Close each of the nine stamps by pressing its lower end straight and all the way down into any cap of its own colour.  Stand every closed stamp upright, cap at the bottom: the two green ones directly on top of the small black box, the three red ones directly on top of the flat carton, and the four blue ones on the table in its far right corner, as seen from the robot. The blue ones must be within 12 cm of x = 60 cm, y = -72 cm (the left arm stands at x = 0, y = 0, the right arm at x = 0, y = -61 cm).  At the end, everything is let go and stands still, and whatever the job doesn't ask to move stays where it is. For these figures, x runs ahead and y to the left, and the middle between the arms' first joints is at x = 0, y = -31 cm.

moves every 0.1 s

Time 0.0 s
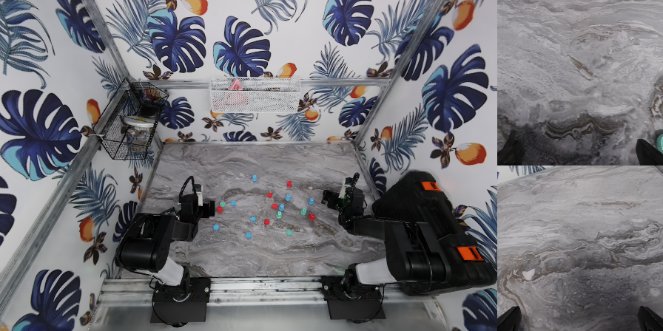C551 R597708370513559580596514474092 L452710371497559580600503501093

R500494500500500500460 L500494500500500500460
R500489500500500500460 L500488500500500500460
R500475500500499500460 L500473500500499500460
R500460503501499499479 L500459502501499500479
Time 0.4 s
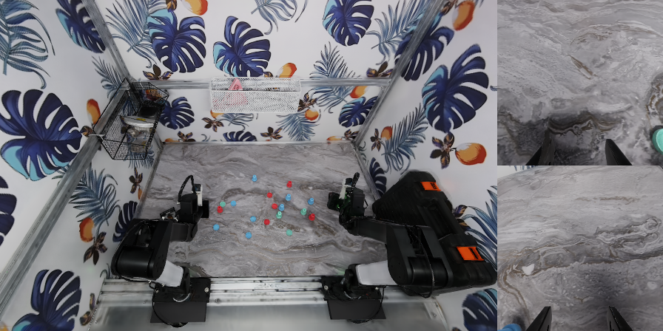C551 R597707369513560579596513474039 L452707370497560580600503501039

R496455505501497499489 L494454497500496499489
R493461504499496498500 L487459487497494499500
R483480498493491496500 L474474469491488499500
R473492495489487494500 L464484457487483498500
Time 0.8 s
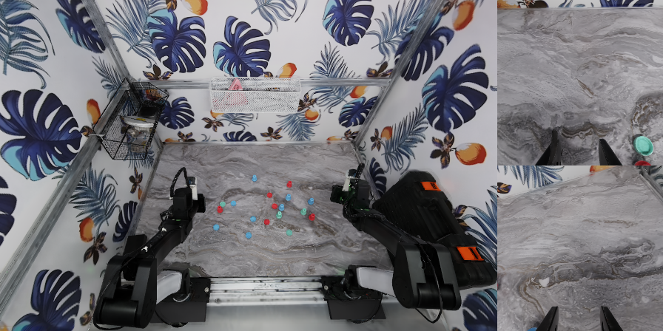C551 R595696370511560579597512477033 L448691367494557582600501506033

R461502495486481492500 L452490445485477497500
R456506496486478490500 L446492438483474497500
R455514497485476489500 L444494432482472496500
R454523496484476489500 L445495430482472496500
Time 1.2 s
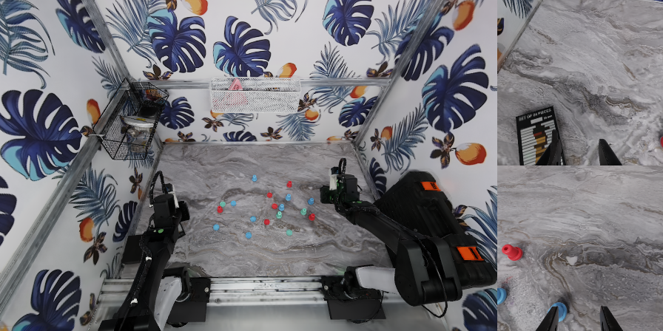C551 R582698369500571571600501498033 L430685352475565572594500533033

R464526495486480491500 L452498433483475495500
R473524497490484493500 L459499437484479495500
R486516499495490496500 L471499449486485495500
R492509503499494498500 L480497460489490495500
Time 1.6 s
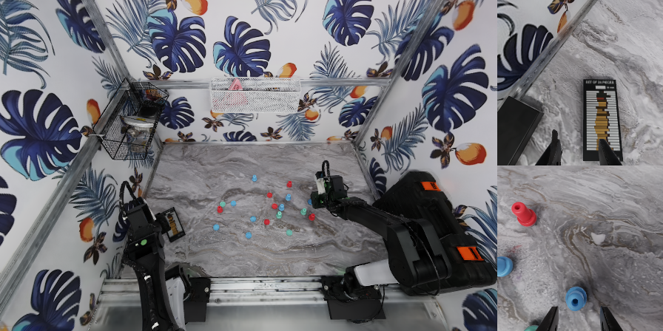C551 R576707366496579561599495513033 L413683334459573554581502559033

R494500505501496499500 L491498474492496496500
R494497505502497500500 L495497482495499497500
R495496505502497500500 L501496492497502499500
R495496505503497500500 L502494497
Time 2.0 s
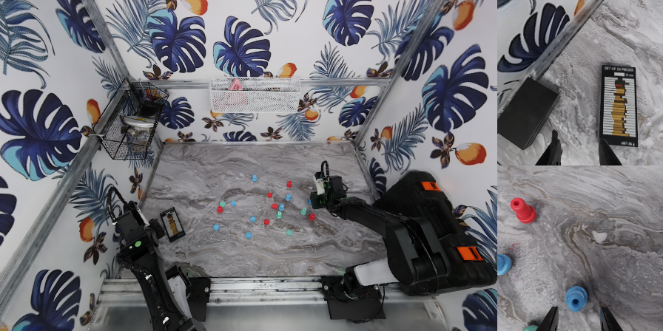C551 R575708366496580560599495513033 L410684328459578547578504563033

R495496505503497500500 L503493500
R495496505502497500500 L501493501
R495497503 L501493502
R497498503 L501492502
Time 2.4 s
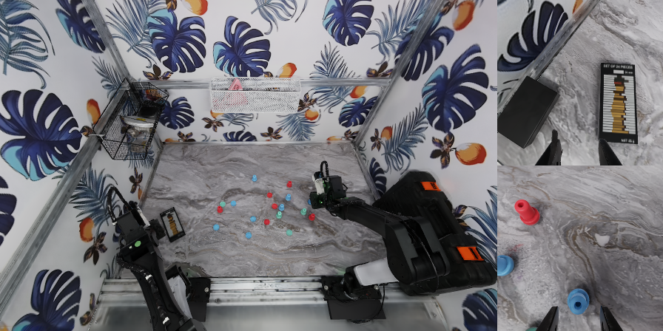C551 R575708366495579561599494516033 L411684328459578547579504561033

R498497503 L501493502
R499496503 L500496501
R499496503
R500497502
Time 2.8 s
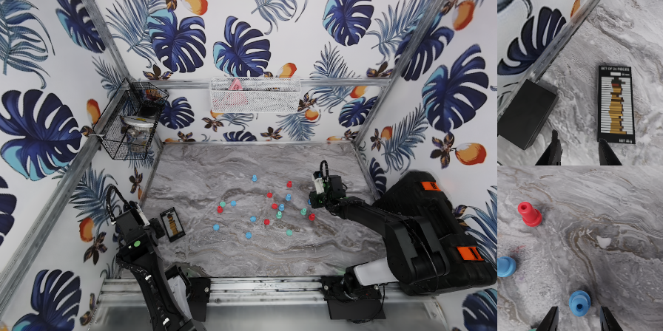C551 R574707367494579561599494516033 L411682329460578548580504560033

hold
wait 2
R500503501
R500506501
R500515501
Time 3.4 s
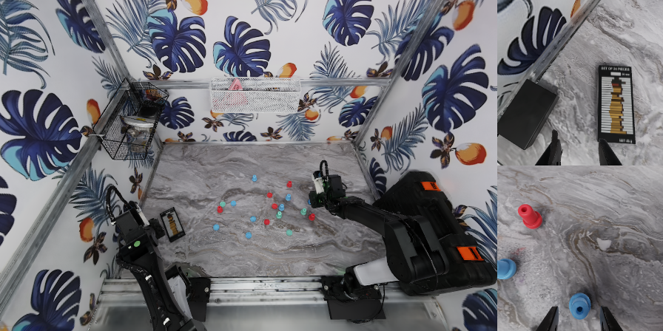C551 R574708368494578562599494516033 L411682329460578548580504561033

R500522500
R500527498
R501528495
R501522495
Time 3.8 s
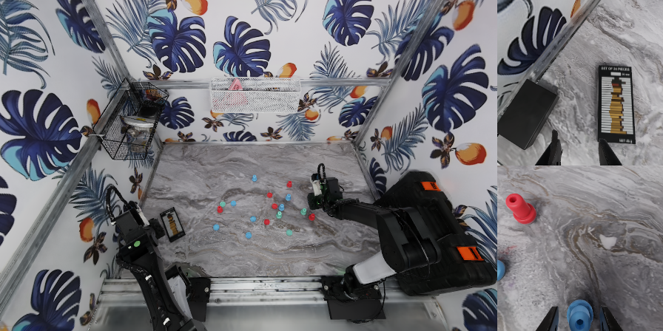C551 R574714368494579562599494516033 L411682329460578548580504561033

R501515496
R501510496
R501508495
R502509493
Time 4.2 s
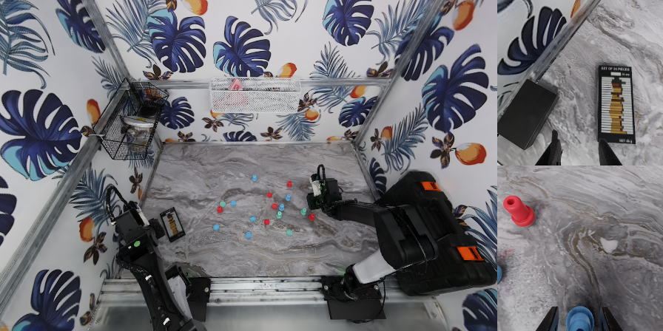C551 R574715370494577563599494516033 L411682329460578548580504561033

R502510492
R502510491
R502511491
R502509492
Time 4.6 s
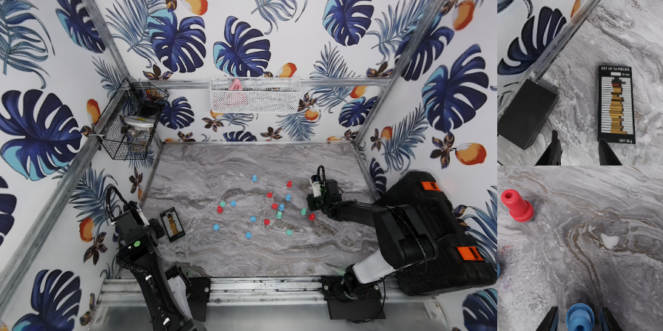C551 R574716368494578562599494516033 L411682329460578548580504561033

R501506495
R501502498
hold
hold
hold
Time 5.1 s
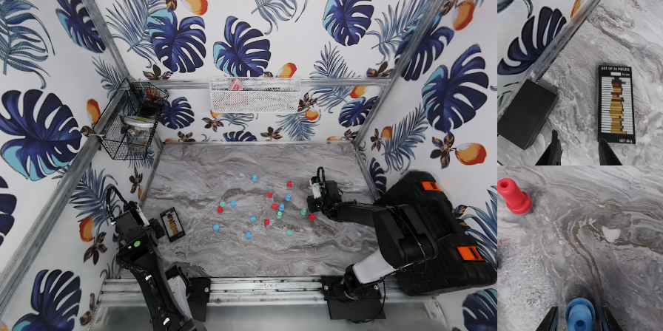C551 R574717367494579562598494516033 L411682329460578548580504561033

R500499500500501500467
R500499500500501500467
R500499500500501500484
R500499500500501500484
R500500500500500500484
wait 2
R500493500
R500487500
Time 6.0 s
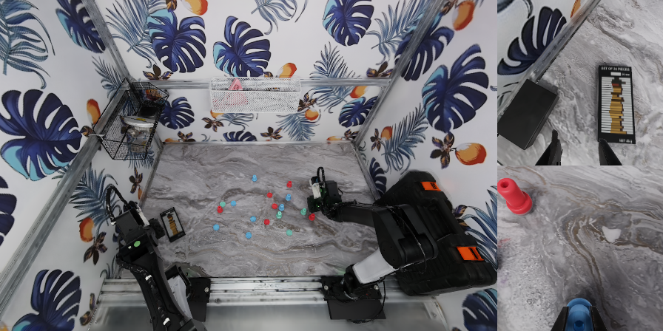C551 R574717367494579561598494516016 L411682329460578548580504561033

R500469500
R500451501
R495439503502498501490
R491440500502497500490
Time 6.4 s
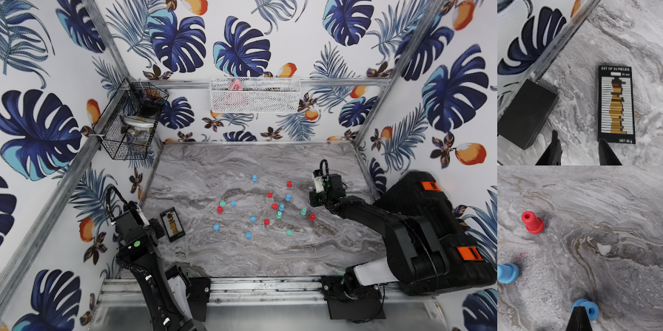C551 R573703369493576564598495517000 L411682329460578548580504561033

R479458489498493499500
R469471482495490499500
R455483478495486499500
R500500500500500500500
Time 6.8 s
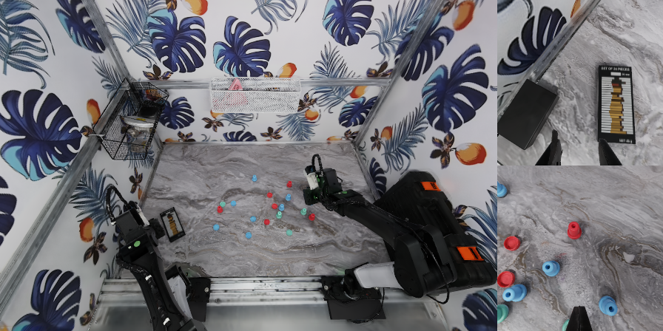C551 R562696365485578561595495529000 L411682329460578548580504561033

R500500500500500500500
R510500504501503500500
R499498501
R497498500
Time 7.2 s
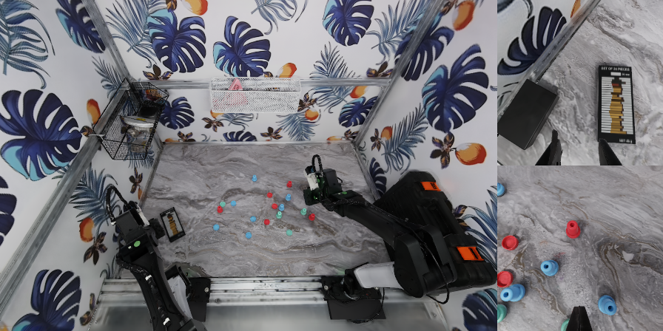C551 R564696365487578561596495527000 L411682329460578548580504561033

R499498501
R500498501
R506500502500502500533
R513503502500504500533
R522509503500506500521
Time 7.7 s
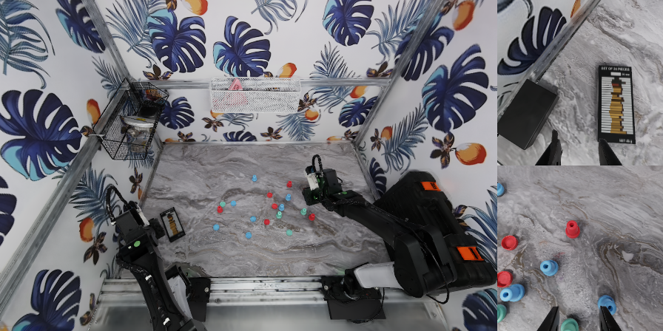C551 R565697365488578562596495526032 L411682329460578548580504561033

R529514504500508499500
R525519504500508499500
R518521504501506500500
R510520504501503500500
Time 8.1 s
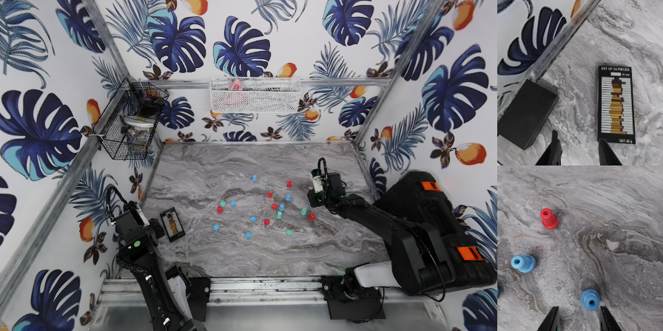C551 R571702365492579561598494520032 L411682329460578548580504561033

R507517504
R504507506
R503501506
R504499505
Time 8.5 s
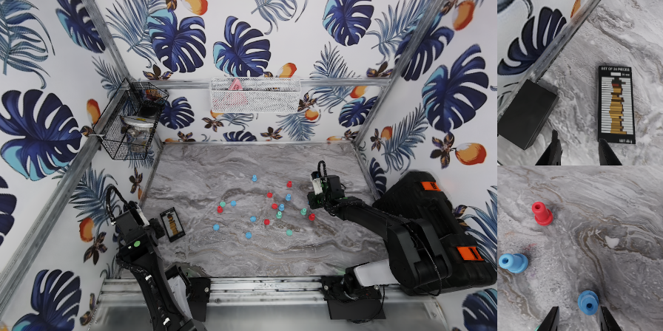C551 R572706366493579561598494519032 L411682329460578548580504561033

R504500503
R504501502
R503502501
R502502500
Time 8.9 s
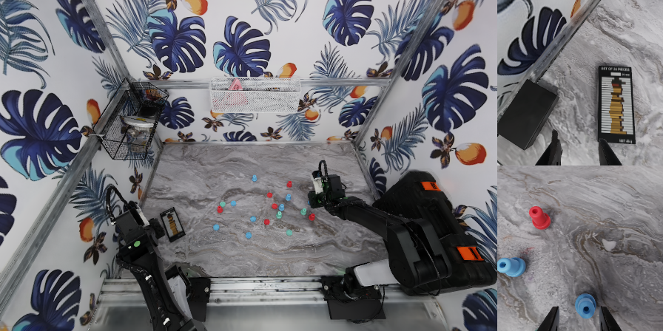C551 R572706367493578562598494518032 L411682329460578548580504561033

R502502499
hold
hold
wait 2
R502504501
